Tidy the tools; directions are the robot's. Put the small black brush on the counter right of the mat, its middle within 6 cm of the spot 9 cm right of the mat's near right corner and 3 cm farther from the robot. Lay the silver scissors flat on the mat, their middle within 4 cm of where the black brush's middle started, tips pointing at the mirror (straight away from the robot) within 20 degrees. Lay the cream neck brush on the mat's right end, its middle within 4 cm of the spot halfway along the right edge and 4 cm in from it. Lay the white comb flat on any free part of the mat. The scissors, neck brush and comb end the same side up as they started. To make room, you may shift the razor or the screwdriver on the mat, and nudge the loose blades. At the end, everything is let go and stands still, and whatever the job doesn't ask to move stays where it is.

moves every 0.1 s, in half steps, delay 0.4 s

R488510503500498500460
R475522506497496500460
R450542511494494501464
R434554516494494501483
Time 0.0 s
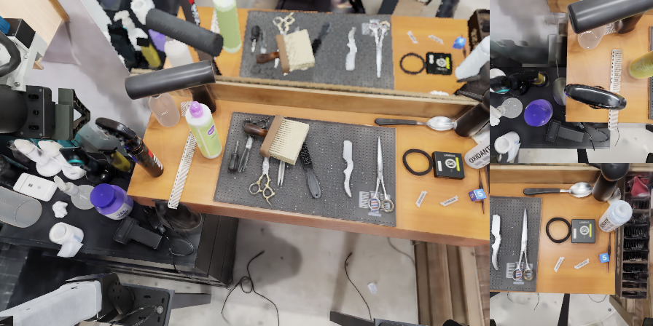C567 R598601295505588548599501488092 L421600315504587549599501489093

R413572520493492499492
R400584523491492498500
R392592524488494498500
R392596527488496498500
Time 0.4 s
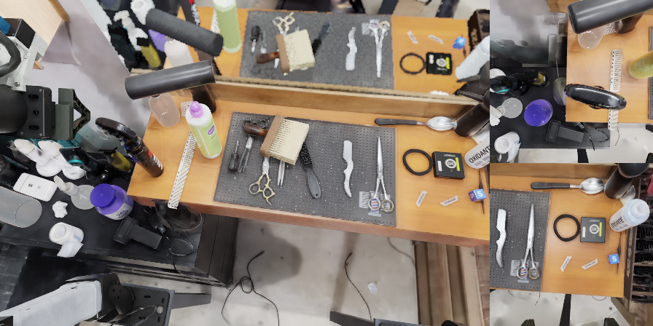C567 R592607297502589545600502493041 L421600315504587549599501489093

R393604532487496497500
R392610529485496496500
R389604534487494497500
R386594540490494497500
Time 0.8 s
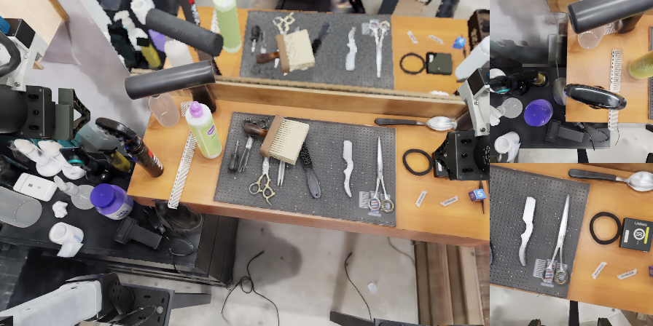C567 R570623303496591541600502506037 L421600315504587549599501489093

R390592538490494497500
R396590535491494495500
R410568536494494498500
R420548539498496499500
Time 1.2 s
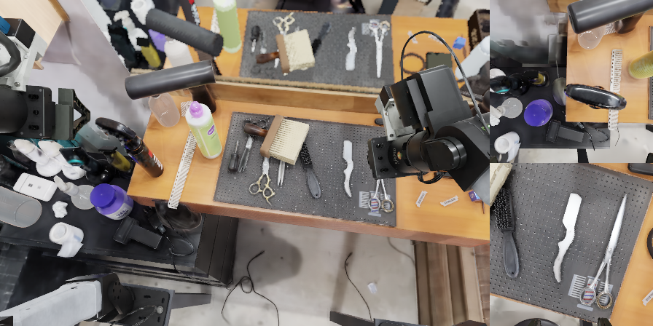C567 R552639309494594534599502513037 L421600315504587549599501489093

R441530532503498500500
R456524524503498500500
R475508516
R485496519
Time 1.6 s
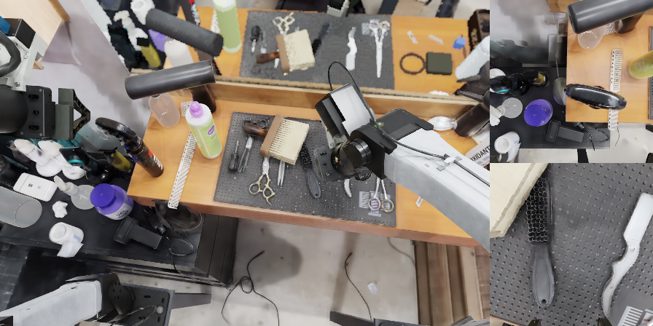C567 R536657312495597524598500520037 L421600315504587549599501489093

R489486520507502501500
R489486520507502501500
R489486520507500501500
R489488517507500501500
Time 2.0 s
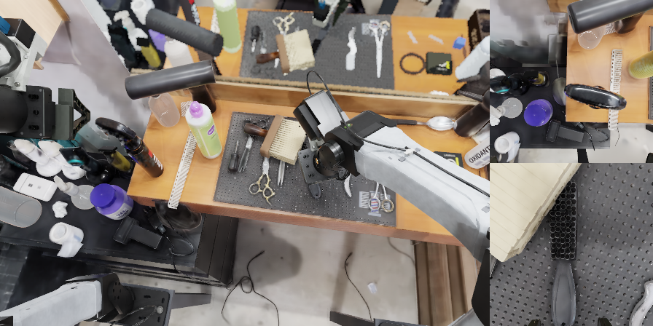C567 R530663313495598522598500522037 L421600315504587549599501489093

R493492512
R495496506
R498498503
hold
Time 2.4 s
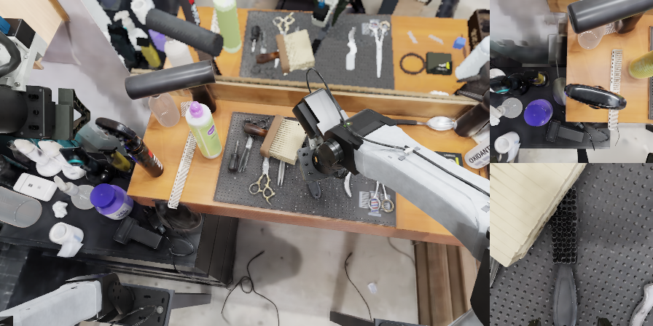C567 R529661315495597524598500521037 L421600315504587549599501489093

hold
hold
R500516500
R500534497497500500500
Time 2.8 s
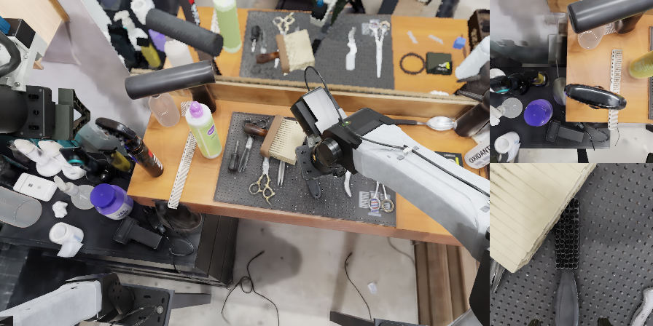C567 R529661316495597525598499521037 L421600315504587549599501489093

R503556490
R509574479492500497500
R514578473489498494500
R515572471489498494500
R513556477491500495500
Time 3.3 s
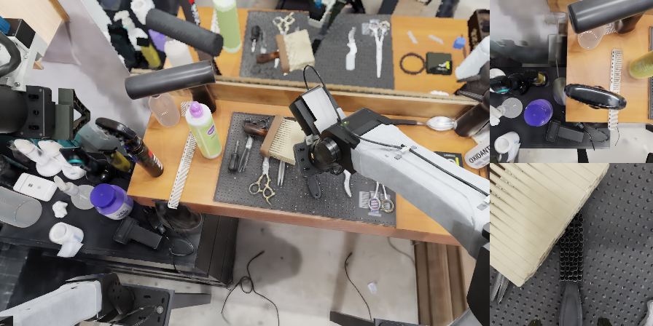C567 R527662318493596528598501521037 L421600315504587549599501489093

R512546479492500497500
R512534479492500497500
R513528474492498497500
R513522474492498497500
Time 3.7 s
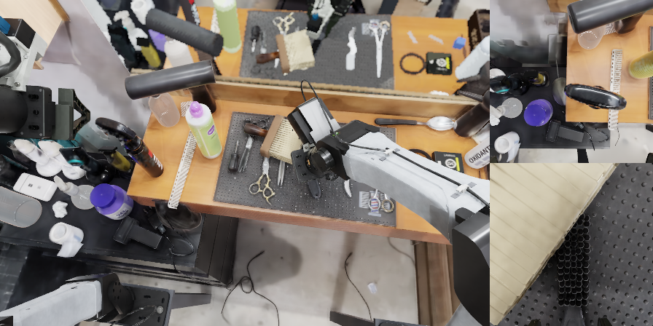C567 R527671318493596528598500521037 L421600315504587549599501489093

R514520476492500497500
R513518477492500497500
R513518477492498497500
R509514482494500498500
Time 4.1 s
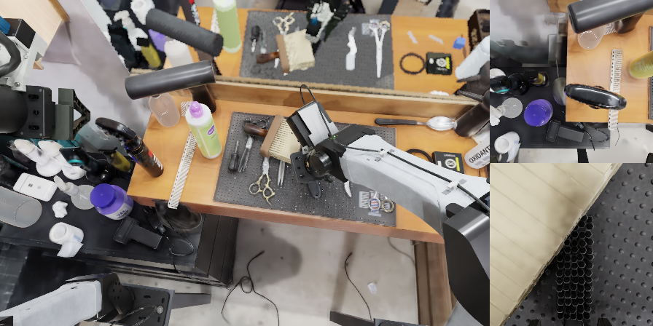C567 R527673318493596528598501521037 L421600315504587549599501489093

R506508489
R501502496
hold
hold
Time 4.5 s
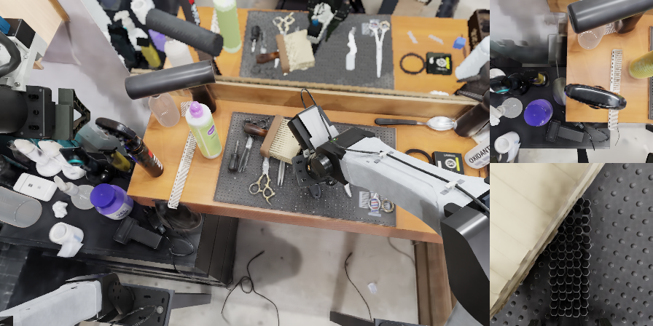C567 R528675316495596526598500521037 L421600315504587549599501489093

R500500497500500500472
R500500497500500500472
R501500498500500500487
R501500498500500500490
